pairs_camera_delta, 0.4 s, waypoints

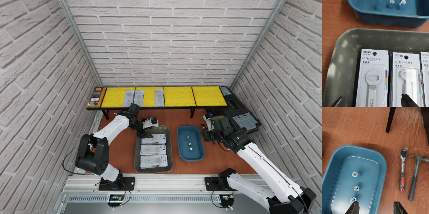R 264 144 771, -17 1 99, 96 -20 17, 42. L -64 161 837, 64 46 62, 9 76 -65, 59. Camera 886, 1 -63 -78

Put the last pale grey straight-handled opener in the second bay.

R: position x=+0 y=+0 z=+0 rotation rx=+0.1 ry=+0.0 rz=+0.1 grip=+1 | L: position x=+7 y=+29 z=+43 rotation rx=+0.7 ry=+2.6 rz=+1.3 grip=-1
